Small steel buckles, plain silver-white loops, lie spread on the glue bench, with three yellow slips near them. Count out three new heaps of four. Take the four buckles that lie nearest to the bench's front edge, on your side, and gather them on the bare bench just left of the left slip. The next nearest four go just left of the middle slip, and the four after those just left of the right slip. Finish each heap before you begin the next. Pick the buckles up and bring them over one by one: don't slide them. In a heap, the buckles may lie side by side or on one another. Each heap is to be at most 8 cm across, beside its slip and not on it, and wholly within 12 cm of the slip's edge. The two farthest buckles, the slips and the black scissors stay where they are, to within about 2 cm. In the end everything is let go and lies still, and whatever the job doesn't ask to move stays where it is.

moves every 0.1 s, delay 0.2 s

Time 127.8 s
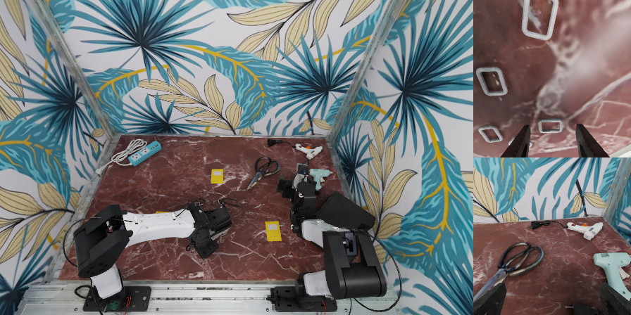C551 R561689380506528596600503493093 L475721317501600500567499426045

L498506500499501503500
L500500500500500500500
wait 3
L500500500500500500460
L500500500500500500460
L500500500500500500476
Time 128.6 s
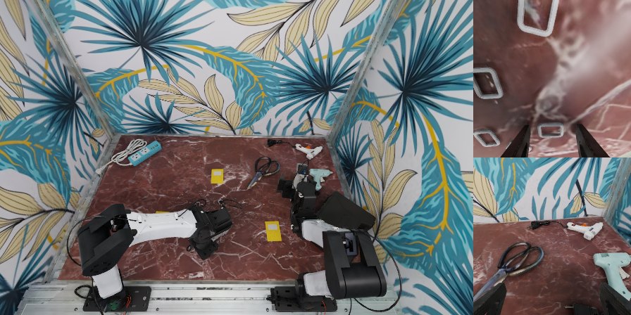C551 R561689380506528596600503493093 L474722317500600499567499426034

L499500500500500500477
L499500500500500500477
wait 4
L504484502503500495490
L508467505506500489490
L496452509506493490490
L484441514504486493490
L459454519501480498490
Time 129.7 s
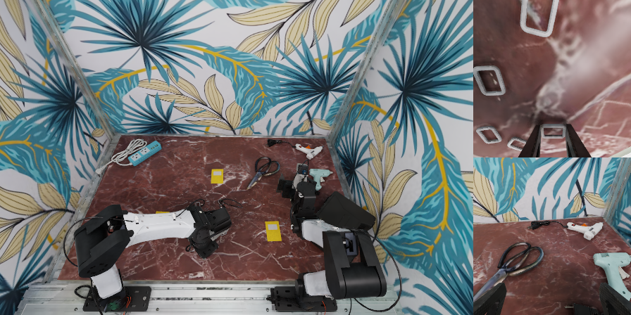C551 R561689380506528596600503493093 L475719317503600501567498426024

L440470525498476501490
L427484524497475502490
L423493520496476503490
L426496519496477503490
L429495521497479502490
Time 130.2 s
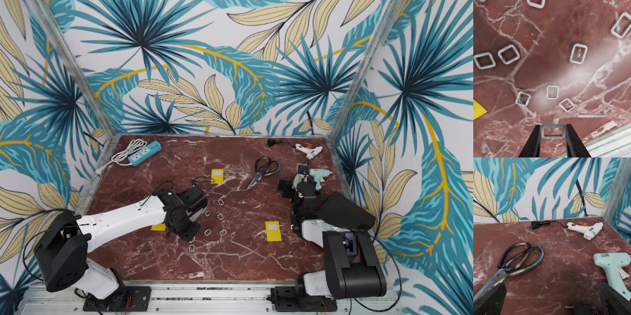C551 R561689380506528596600503493093 L452707328505600504588498452024

L430495521497480501490
L430495521498481501490
L432498520498482501490
L433502520498483501490
L446514518498488501490
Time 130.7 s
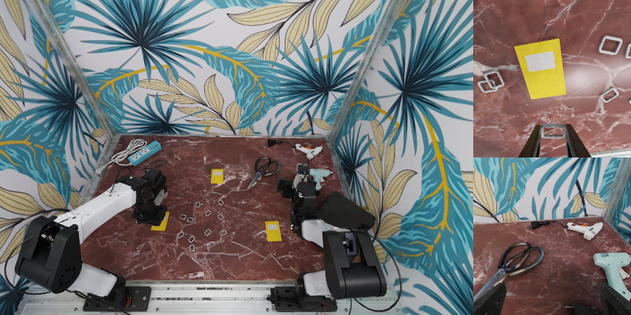C551 R561689380506528596600503493093 L422707338501600501599499488024

L458524518499492500490
L478525516
L489525511503502500490
L496518508503503500490
L498512508503502500490
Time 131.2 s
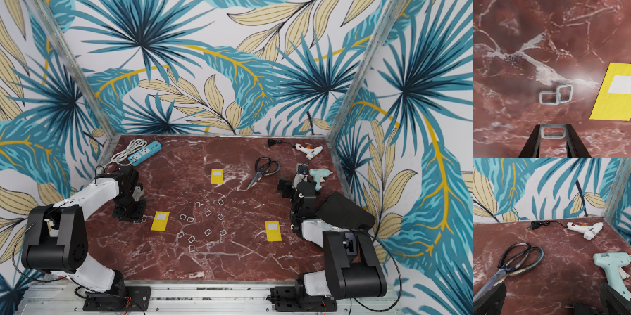C551 R561689380506528596600503493093 L406716341500600496600500503024

L498505509503502500490
L498502506
L498500504
L498500502
L498500502
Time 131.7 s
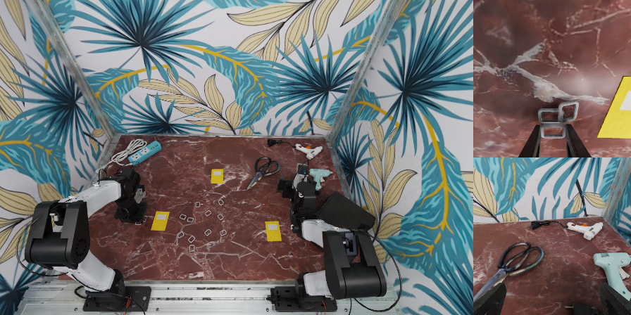C551 R561689380506528596600503493093 L406720342500600498600500502024

L498499501
L498499501
L498499501
L498499501
L498499501
L498499501
L498499501
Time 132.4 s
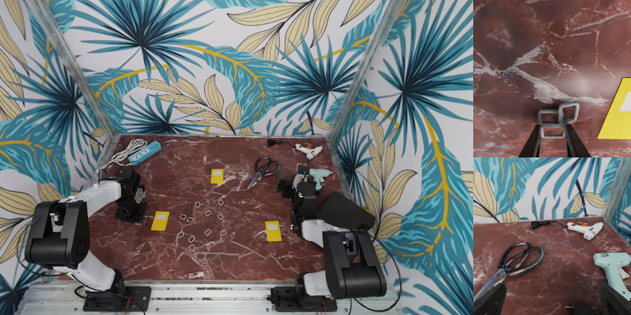C551 R561689380506528596600503493093 L406720342500600498600500501024

hold
hold
hold
hold
L500499501500499500514
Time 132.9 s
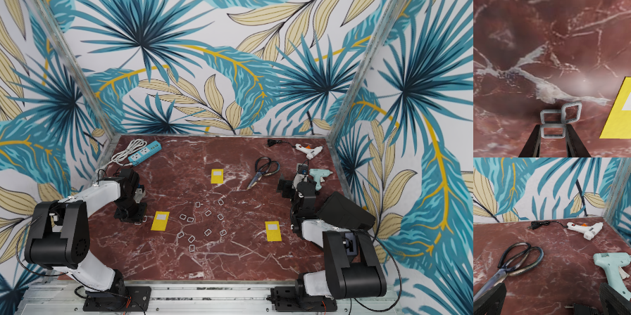C551 R561689380506528596600503493093 L405720342500600498600500500024

L500499501500499500511
L500499501500499500510
hold
hold
hold
L500482507508500500500
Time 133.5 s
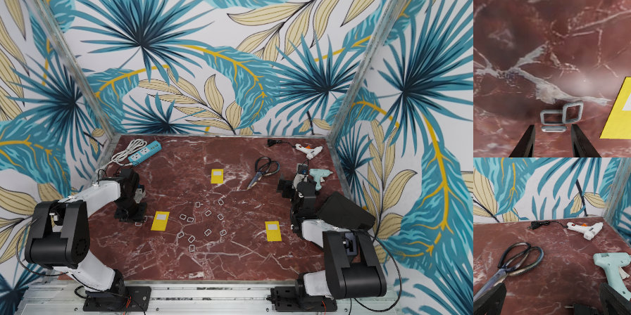C551 R561689380506528596600503493093 L405720342500600498600500500035

L500465512516500500500
L514454505514499499500
L528450496510498498500
L548467481502497498500
L561484470497496497500
L565495463495493497500
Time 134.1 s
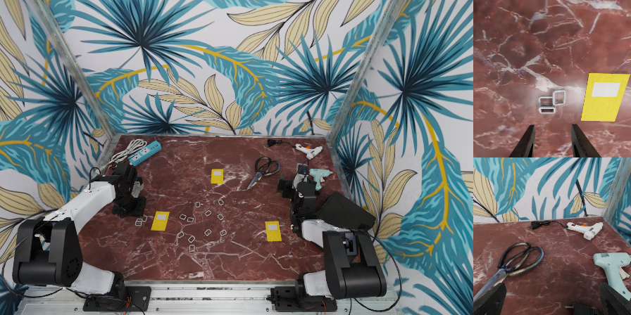C551 R561689380506528596600503493093 L410708345501599511600499500035

L564499462496490498500
L563501463497488498505
L562502464497487498505
L560505466497486498500
L560507469497486498500
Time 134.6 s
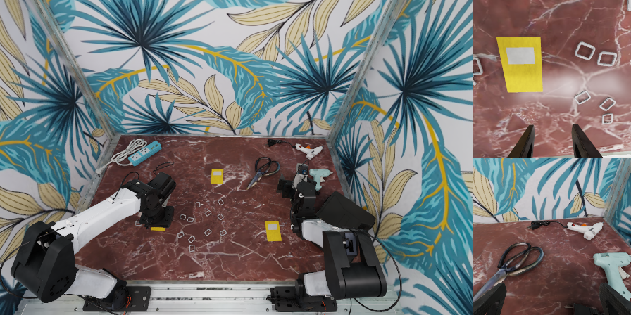C551 R561689380506528596600503493093 L439706332504600506600496498038

L554514476498488498500
L548520482500489497500
L531523491501490497500
L519522497502492497500
L509517500502494497500
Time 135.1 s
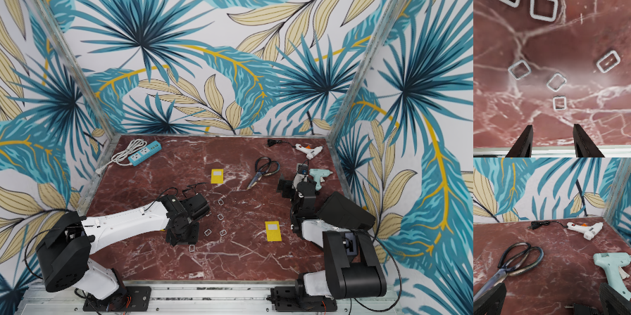C551 R561689380506528596600503493093 L460711320503600502600497505039

L504514498501497499500
L502510498
L501507498
L500506497
L499505496
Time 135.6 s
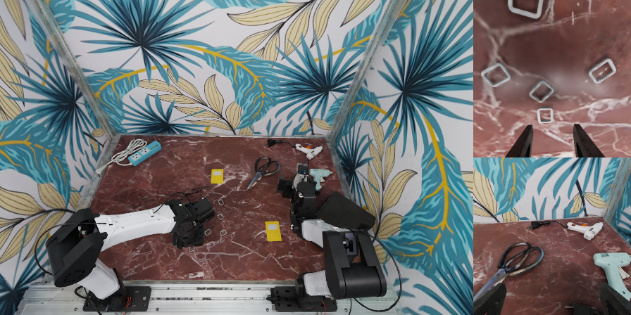C551 R561689380506528596600503493093 L463715321505600504599494511039

L498505496
L498505495
L498505495
L498505496
L498505496
L498505495
L498505495
L498505495
L498505496
L498505496
L498504496
L499504497
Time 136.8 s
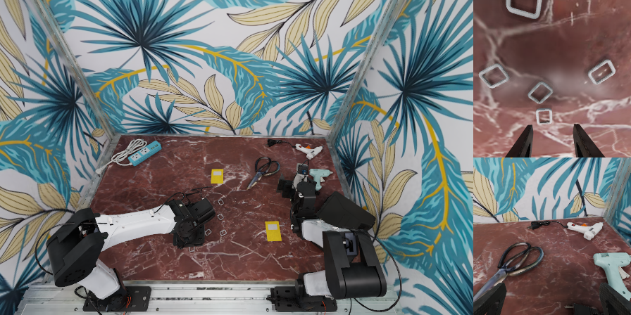C551 R561689380506528596600503493093 L463716321505600504599494511039

L499504497
L499503497
L499503497
L499503497
L499503496
L499503496
L498503497
L498503498
L498502499
L499502499
L499502499
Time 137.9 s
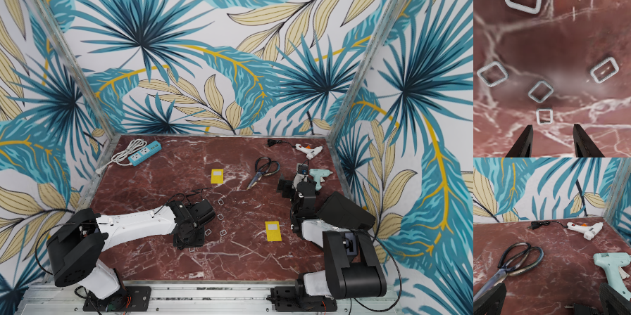C551 R561689380506528596600503493093 L463716320505600503599495511039

L498504499
L496507499500499501500
L495509498
L495510498499499503500
L496510498498499503500
L496510499498499503500
L496509499498500503500
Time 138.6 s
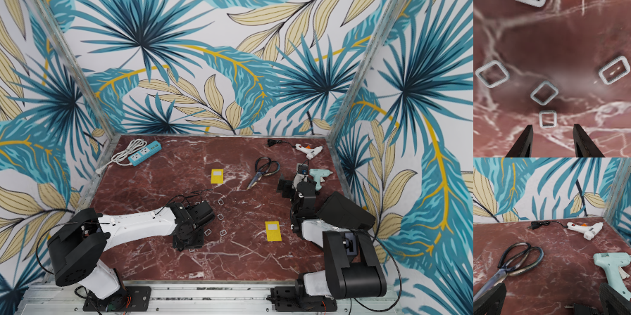C551 R561689380506528596600503493093 L462719319503600502599497511039

L497508498498500503500
L497508498498500503500
L497508498498500503500
L497508498498500503500
L500500500500500500500
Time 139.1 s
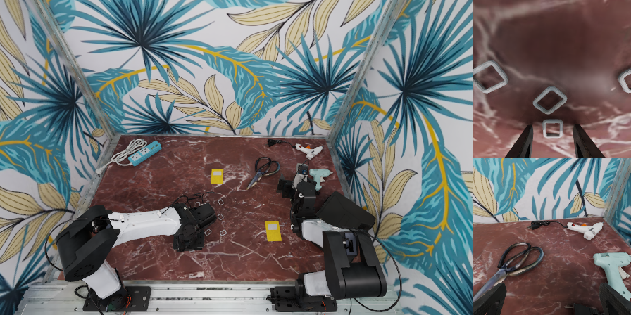C551 R561689380506528596600503493093 L461722319500600499599500511039

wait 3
L500500500500500500461
L500500500500500500461
L500500500500500500482
L500501500500500500483
L499501500500500500483
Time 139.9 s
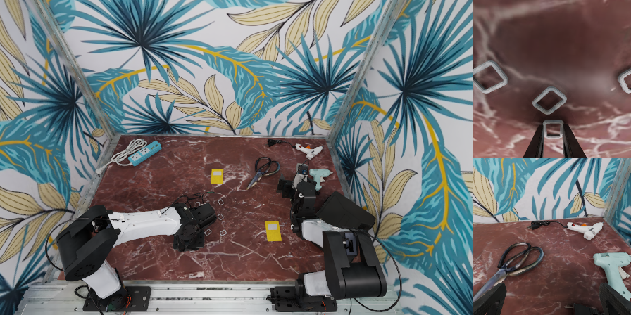C551 R561689380506528596600503493093 L462722319500600499599500511018

L500500500
hold
L499500499
L499501499
L504484503504500494490
L509467507509500489490
L497452511508501490490
L482444514505502494490
L458459519500503500490
L442474522497506503490
L432489519496508505490
L431494517496511504490
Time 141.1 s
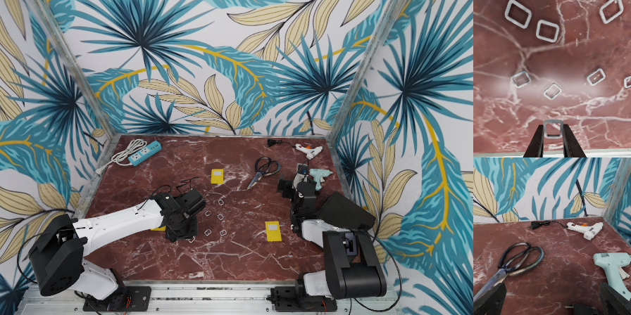C551 R561689380506528596600503493093 L453707327508600506599492514018

L434496516496513504490
L434497517496514503490
L436501518497514503490
L438505520497514503490
L450516519498514502490
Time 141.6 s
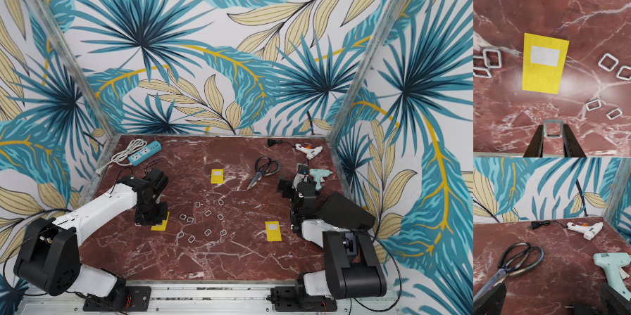C551 R561689380506528596600503493093 L424706336502600501599498513018

L460524518499513502490
L477527514502512501490
L488528510502509501490
L496522506503507500490
L498515507503504500490
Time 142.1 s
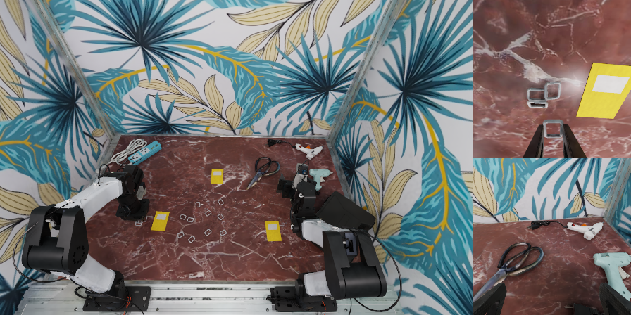C551 R561689380506528596600503493093 L410716341501600495600499505018

L498507506503503500490
L498504505503502500490
L497502502
L497502500
L497501500
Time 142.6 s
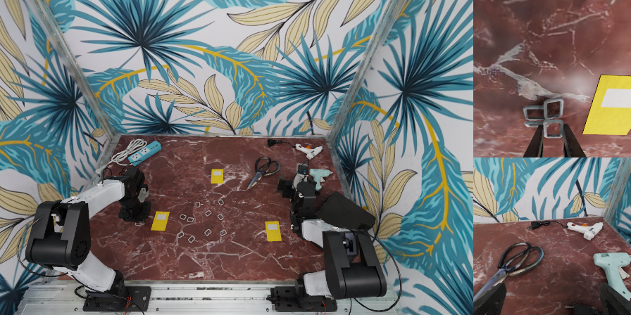C551 R561689380506528596600503493093 L410719342501600498600499502018

L498501500
L498500500
L498500500
L498501499
L498500500
L498501500
L498500500
L498500499
L498500499
L498500499
L498500499
L498500499
L498500500
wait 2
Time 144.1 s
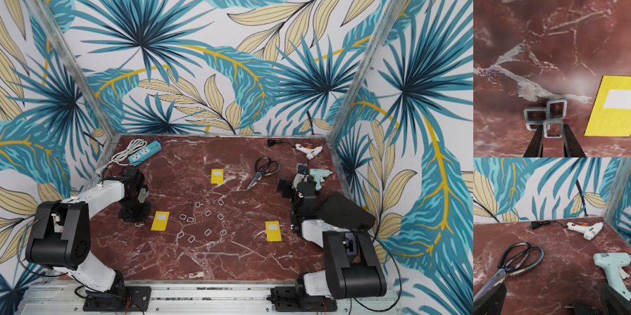C551 R561689380506528596600503493093 L409720342501600498600499501018

hold
hold
L499499501500500501514
L500499500500500501511
L500499500500500500509
hold
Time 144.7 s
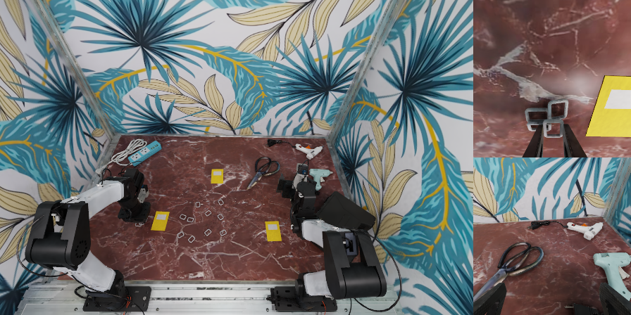C551 R561689380506528596600503493093 L409720342501600498600499501030

hold
hold
L500482506508500500500
L501465511515500500500
L516456506514507499500
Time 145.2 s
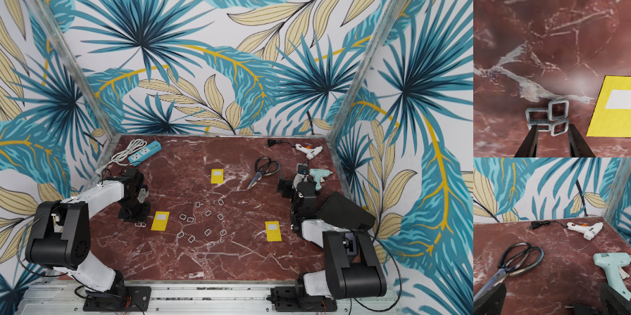C551 R561689380506528596600503493093 L409719342501600498600499501029

L531456496508515500500
L554473484500522500506
L569486477497526501506
L574494473496526501508
L574496474497524501505
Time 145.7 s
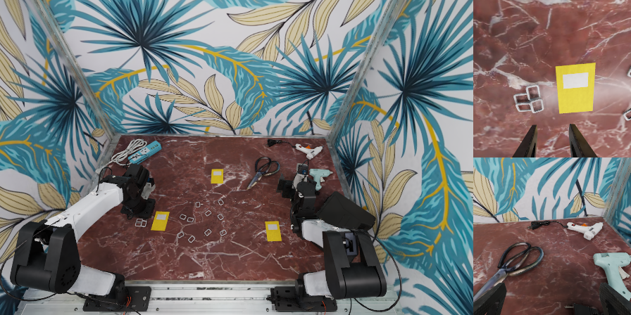C551 R561689380506528596600503493093 L420707342503599510599499483033

L573499477498522501500
L574504478498522501500
L562514482498517501500
L551520487499512500500
L532522496500504499500
